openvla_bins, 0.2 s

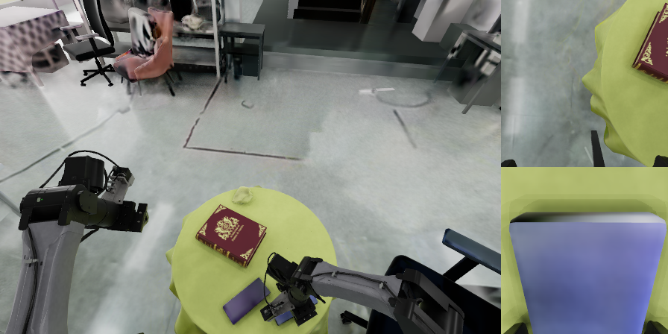R 136 441 746, 0 71 70, -43 -64 64, 77. L -324 133 614, -1 30 95, 100 7 -1, 92. Camera 850, 2 -71 -71

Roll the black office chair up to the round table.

128 110 110 127 128 128 216 128 128 128 128 128 128 255
